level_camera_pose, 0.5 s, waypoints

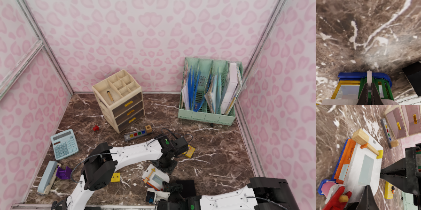R 23 836 223, -37 56 74, 21 -73 65, 0. L 21 852 296, 1 100 -1, 83 -1 -56, 7. Camera 912, -1 77 63, 100 1 0
R506709306463556574521427565000 L505713324501600499583499444007

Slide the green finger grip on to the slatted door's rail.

R510715304467563570512429569000 L506714323500600499583499445000
